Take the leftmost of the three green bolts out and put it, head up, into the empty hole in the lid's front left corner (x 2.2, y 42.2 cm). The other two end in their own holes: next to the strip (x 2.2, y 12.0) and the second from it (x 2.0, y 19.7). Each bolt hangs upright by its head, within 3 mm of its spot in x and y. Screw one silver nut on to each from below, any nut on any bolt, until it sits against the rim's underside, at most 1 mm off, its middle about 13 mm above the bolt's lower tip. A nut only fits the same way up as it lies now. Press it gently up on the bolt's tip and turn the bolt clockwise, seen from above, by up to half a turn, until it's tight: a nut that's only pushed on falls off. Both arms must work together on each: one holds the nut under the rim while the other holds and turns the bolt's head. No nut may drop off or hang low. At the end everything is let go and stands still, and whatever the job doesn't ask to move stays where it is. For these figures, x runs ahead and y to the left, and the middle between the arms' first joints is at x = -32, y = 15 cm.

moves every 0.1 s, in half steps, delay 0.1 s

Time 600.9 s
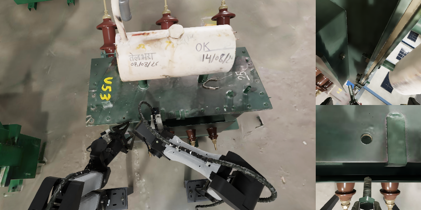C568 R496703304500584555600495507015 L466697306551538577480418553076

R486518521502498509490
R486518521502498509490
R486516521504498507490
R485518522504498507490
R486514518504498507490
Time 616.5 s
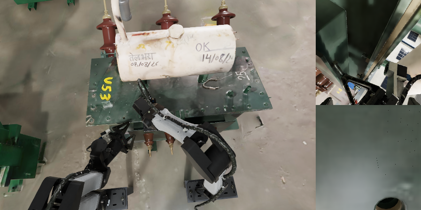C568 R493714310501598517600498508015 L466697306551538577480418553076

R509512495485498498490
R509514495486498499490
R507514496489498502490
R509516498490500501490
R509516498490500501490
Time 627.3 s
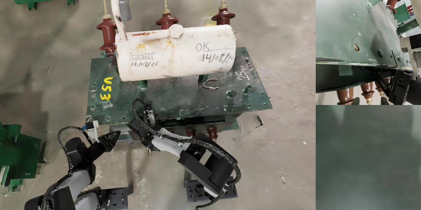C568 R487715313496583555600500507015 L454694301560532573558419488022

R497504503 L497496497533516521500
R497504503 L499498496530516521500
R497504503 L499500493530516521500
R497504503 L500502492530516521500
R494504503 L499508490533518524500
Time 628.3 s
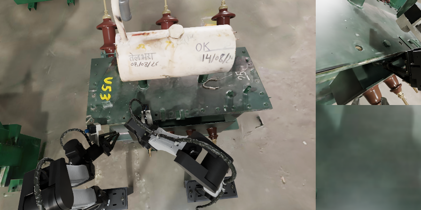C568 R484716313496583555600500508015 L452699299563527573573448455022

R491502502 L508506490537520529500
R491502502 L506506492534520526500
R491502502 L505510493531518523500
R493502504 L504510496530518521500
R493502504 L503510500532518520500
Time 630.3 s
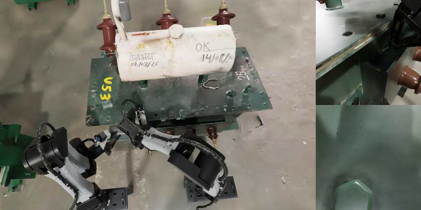C568 R478716313496583555600500508015 L451711301569522569570504429022

R501502504 L505498493502504496500
R503502506 L505498493
R503502506 L505498493
R503502506 L505500490497504494500
R503502506 L506502489497504494500
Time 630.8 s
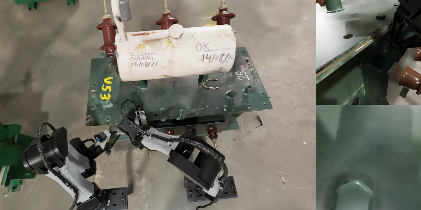C568 R478716313496583555600499508015 L451710301569521569570506429022

R503502506 L506502489497504494500
R501502504 L506502489497504494500
R503502503 L506502489497504494500
R503502503 L506502489496504493500
R503500503 L506502489495504494500
R503500503 L505502490496504496500
R503502503 L505502490496504496500
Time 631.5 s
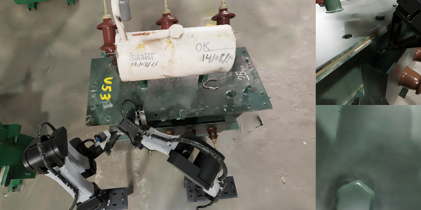C568 R478716313496583556600499507015 L451710301569521569570505428022

R503502503 L505500493
R503502503 L503498494
R503502503 L503498494
R503500503 L503496494
R503500503 L502496496
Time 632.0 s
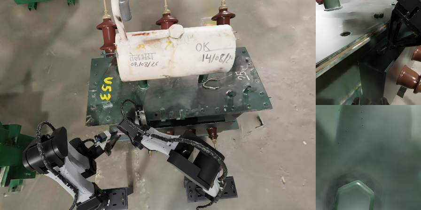C568 R478716313497583556600499507015 L451711300570521569569504428022

R503502503 L502496496
R503502503 L502496496
R500500503 L501500499503502500500
R498500504 L501506501506504500500
R497500503 L500510503507504502500
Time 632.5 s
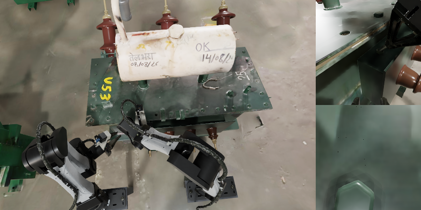C568 R478716313497583556600499507015 L451711300570521568569504428022

R497500503 L500512503504504502500
R494500503 L501504501504504502500
R490500501
R490500501
R491500502 L503500497
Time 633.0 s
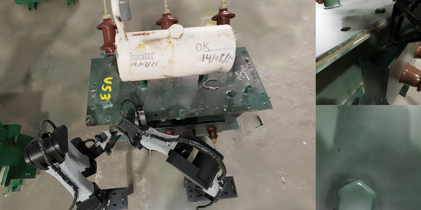C568 R477716313498583556600498506015 L451713301570521569569506428022

R490500501 L503500497
R491500502 L502500496
R491500502 L503500494
R490500501 L503500494
R490500501 L503500494
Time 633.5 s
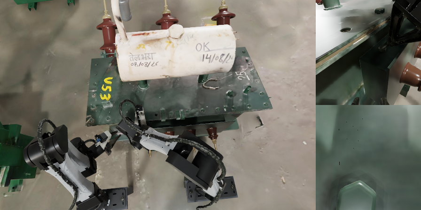C568 R477716313498583556600498506015 L451713301570521568569507428022

R491500502 L503500494
R491500502 L502500496
R490500501 L502500496
R490500501 L502500496
R491500502 L502500496
R490500501 L502500496
R490500501 L503500497
R490500501
R491500502
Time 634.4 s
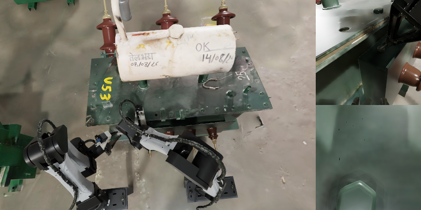C568 R477716313498583556600498506015 L451713301571520568568506427022

R490500501
R486500502501498501490
R482500501504498502490
R479498500
R473498500
R469498501500496506490
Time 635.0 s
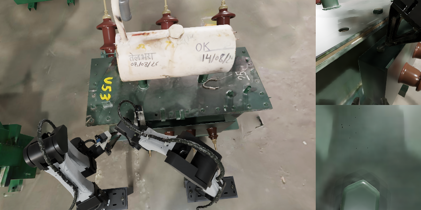C568 R477716313500582558600496506015 L451713301571520568568506427022

R465500500500496508490
R462498500500496508490
R456498499499496511490
R453500499498496513490
R448500499498494515490
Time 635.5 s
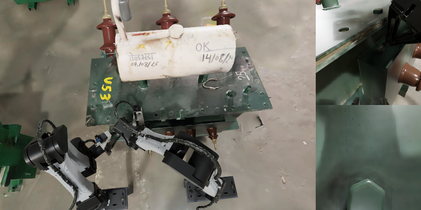C568 R477715313505581558600491504015 L451713301571520568568506427022

R445500499499494517490
R442500499498494518490
R442500499498494521490
R439500499498492521490
R439500499497492524490
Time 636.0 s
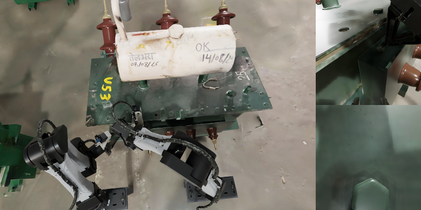C568 R477715313508581559599488504015 L451713301571520568568506427022

R439500499497492524490
R439500499497492524490
R439500499497492524490
R439500499497492524490
R439500499497492524490
R439500499497492524490
R439500499497492524490
R439500499497492524490
R439500499497492524490
R453498499496492525490
R463498498493492525490
R466498498493492525490
R472496499493492525490
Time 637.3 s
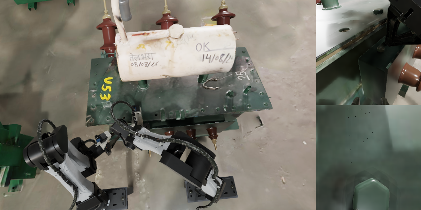C568 R477715313508580559599487503015 L451713301571520568568506427022

R476496495495492524490
R483494494493492522490
R489494494493492520490
R496494493494494517490
R505492493495494513490
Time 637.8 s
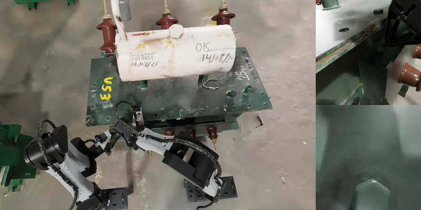C568 R476716313502581558600494505015 L451713301571520568568506427022

R505492493495496510490
R505492493495496507490
R507492493496496504490
R507492493497496503490
R507492493
